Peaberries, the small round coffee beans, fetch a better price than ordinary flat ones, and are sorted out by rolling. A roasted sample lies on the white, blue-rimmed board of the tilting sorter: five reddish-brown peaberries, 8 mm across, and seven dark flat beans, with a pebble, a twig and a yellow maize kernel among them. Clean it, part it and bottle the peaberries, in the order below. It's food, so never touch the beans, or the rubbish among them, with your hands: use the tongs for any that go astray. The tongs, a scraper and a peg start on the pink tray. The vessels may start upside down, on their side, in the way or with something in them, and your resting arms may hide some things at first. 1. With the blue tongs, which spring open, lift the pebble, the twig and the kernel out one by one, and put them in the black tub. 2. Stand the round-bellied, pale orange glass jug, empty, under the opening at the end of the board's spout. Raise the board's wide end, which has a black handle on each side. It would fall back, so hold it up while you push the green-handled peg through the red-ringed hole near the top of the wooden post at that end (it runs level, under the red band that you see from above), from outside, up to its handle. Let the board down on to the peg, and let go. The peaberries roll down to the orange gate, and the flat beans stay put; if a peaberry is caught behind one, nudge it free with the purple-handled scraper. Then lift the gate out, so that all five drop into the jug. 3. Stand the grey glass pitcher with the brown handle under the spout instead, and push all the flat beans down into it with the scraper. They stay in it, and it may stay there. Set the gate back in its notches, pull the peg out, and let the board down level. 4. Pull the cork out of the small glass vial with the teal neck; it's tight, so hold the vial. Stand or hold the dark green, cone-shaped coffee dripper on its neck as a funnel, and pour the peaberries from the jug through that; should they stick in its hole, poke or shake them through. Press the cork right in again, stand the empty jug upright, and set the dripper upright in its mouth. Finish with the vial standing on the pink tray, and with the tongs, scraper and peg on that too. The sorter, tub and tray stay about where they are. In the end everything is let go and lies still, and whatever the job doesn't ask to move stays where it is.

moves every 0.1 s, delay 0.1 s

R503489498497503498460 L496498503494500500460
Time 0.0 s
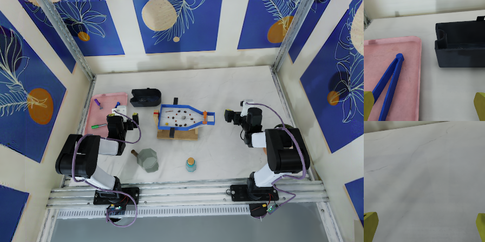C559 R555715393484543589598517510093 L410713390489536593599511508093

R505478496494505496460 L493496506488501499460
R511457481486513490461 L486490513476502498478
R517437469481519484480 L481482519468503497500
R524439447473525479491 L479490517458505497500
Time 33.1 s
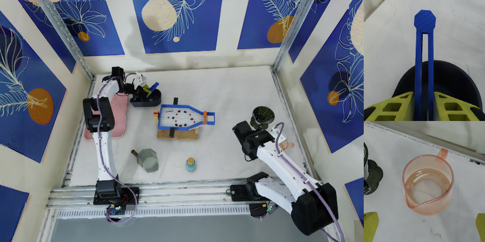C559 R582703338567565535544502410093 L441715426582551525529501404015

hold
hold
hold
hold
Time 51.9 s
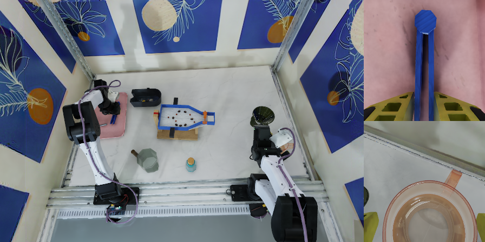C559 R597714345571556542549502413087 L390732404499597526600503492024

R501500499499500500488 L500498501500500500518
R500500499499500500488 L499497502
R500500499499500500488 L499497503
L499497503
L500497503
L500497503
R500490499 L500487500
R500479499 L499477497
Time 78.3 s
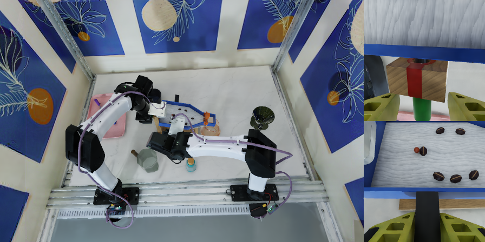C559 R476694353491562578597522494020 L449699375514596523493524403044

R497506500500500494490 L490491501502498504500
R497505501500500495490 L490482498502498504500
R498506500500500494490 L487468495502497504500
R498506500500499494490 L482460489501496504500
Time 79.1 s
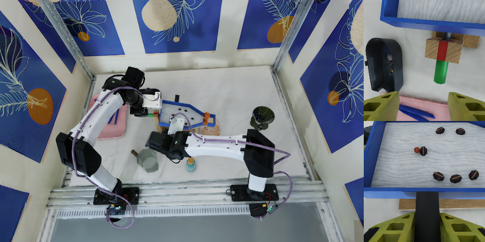C559 R475694353492563577597521492020 L444683377516593534507534406044

R500506500501499495490 L444493521516461486500
R501504500501499497490 L448495526518461484500
R501503500 L450497530521461483500
R501503500 L449497532523460483500
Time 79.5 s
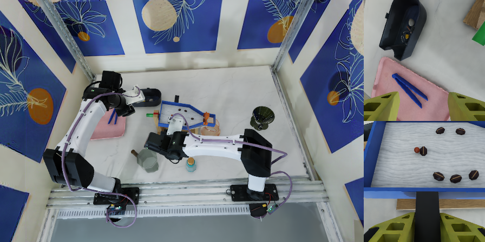C559 R475695353494563577598519492020 L425682381511586551547541421044

R501503501 L448500533524460482500
R501503501 L447501534525459483500
R501503500 L444505535526458483500
R501503500 L442507534527457484500
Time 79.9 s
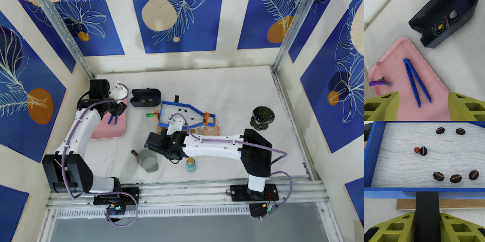C559 R475695353494563577598519492020 L411687388502575566579539453044

R501502501 L439510534528456485500
R501502501 L437515535528455485500
R501502501 L435525534527454485500
L433531532527454485500
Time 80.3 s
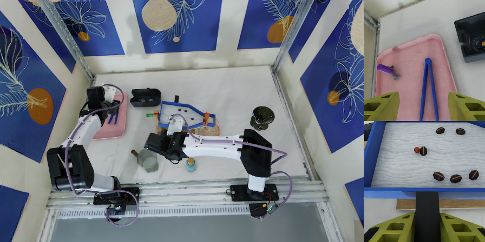C559 R475695353494563578598518493020 L396695396485563576596529495044

L434532528527454486500
L435531526528455487500
L445520519525462490500
L453512512522468493500
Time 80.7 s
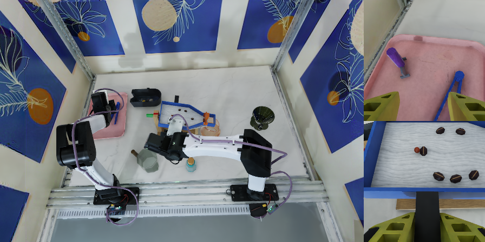C559 R475696353494563578598518493020 L381712405464556575593511536044

L466497505517478498500
L475489502513484501500
L481487500510489503500
L483490498507491503500
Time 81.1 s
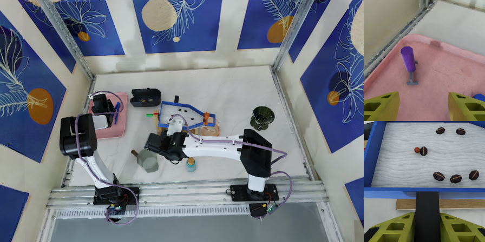C559 R475696353494563578598518493020 L375716408455550574586500552044

L484493497505492504500
L484495496504492504500
L487497496503493503500
L490501495501495502500
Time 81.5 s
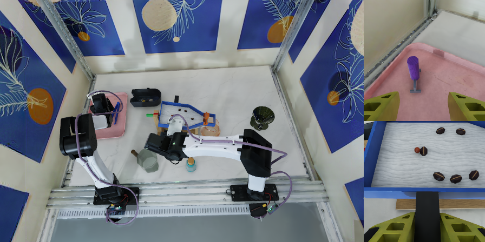C559 R475696353494563578598518493020 L373713408451546574583499555044

L495504496
L498505496
L501506497
L502505498
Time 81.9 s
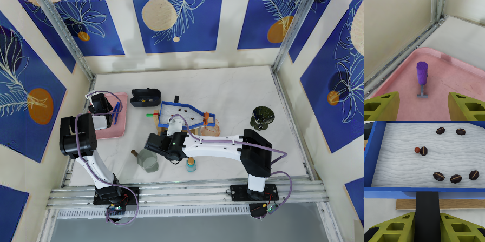C559 R475696353494563578598518494020 L371713408448544573581500558044

L502503499
L501501500
L501501500
hold
R500500500499500500540 L496505507
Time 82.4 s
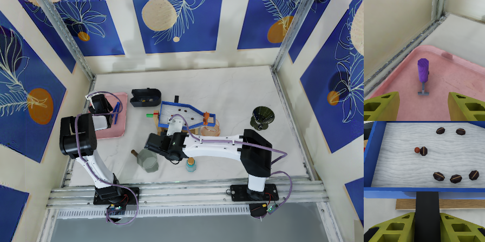C559 R475696353494563578598517494020 L371713407448545573581500559044

R500500500499500500540 L490508513499502500500
R500501499499500501525 L485510520
R497502495 L483503528502503501500
R497496487 L487496531504504501500
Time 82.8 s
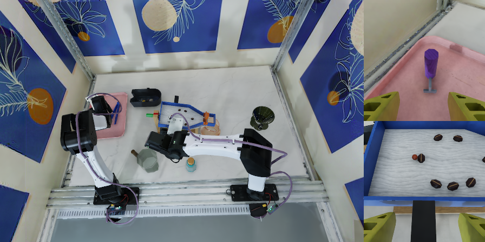C559 R476695355495561579598516493059 L367720408447548569580502560044

R498489479 L490493530505505501500
R506476471497500501500 L493493527504505501500
R513461465496500502500 L493494525504504502500
R534448482493501504500 L496492520504504502500
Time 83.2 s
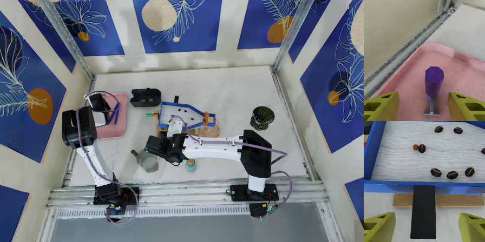C559 R476695350495563578599514495059 L363723414447548570580501560044

R554442499490501505500 L499490515503504502500
R570448512487501504500 L500488512503504501500
R576461516484499502500 L500487512504504501500
R572482511481495499500 L500487512504503501500
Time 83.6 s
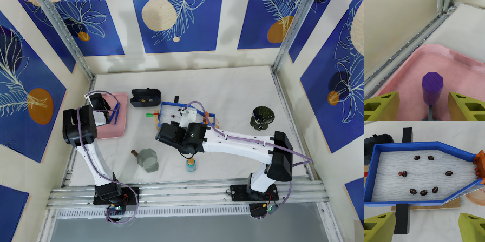C559 R491677353494565575597521490059 L362724415447548570580501559044

R566498505479491497500 L500487512504503501500
R547509498481489497500 L500488510503503501500
R530511493484488499500 L501493506
R510509488488488500500 L501498502
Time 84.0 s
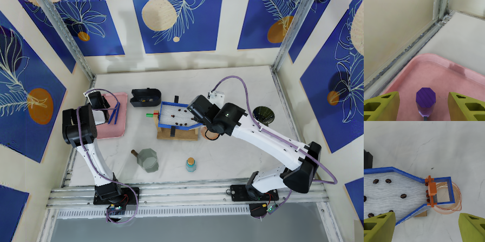C559 R515673361498574567597517484059 L362721418449545573582500558044

R499506486491490502500
R496502487493493503500
R496501488494495504500
R497500489495496504500
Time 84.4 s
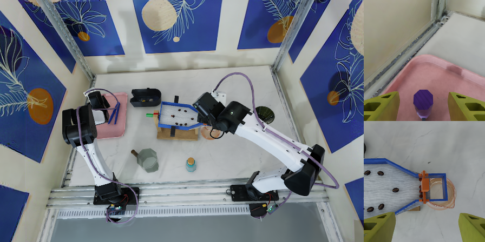C559 R516675360495578562599514490059 L362721418449545573582500557044

R498500489495497504500
R499499491496498504500
R499498494498498503500
R499499497
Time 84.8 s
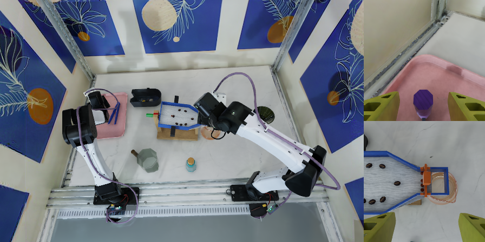C559 R516675358492580559598516492059 L362721418449545573582500557044

hold
hold
hold
hold
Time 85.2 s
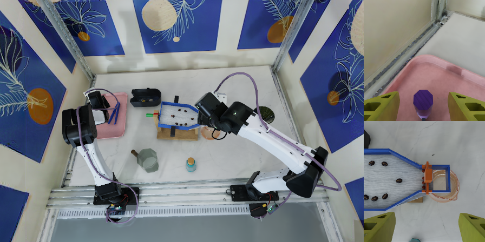C559 R516674357490580559598517493059 L362721418449545573582500557044

R500503503500501499481 L500500500500499500462
R500506505500501499481 L500500500500500500462
R499509508500500499490 L500500500500500500482
R498512510 L500501500500500500492
